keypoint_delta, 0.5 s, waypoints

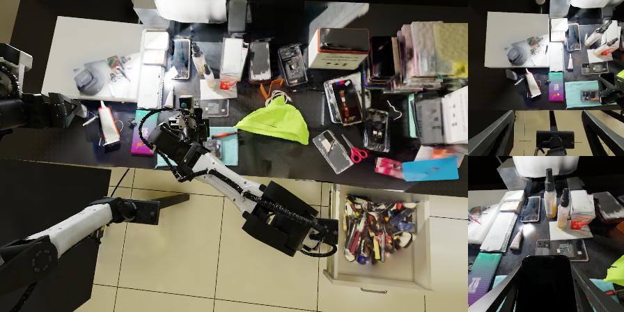R -164 641 217, -6 56 82, 100 9 1, 70. L -426 435 178, 4 87 48, 100 0 -8, 94. Camera 759, -4 99 13, 100 4 0

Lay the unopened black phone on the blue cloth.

R400544473559530486475511484 L500500500
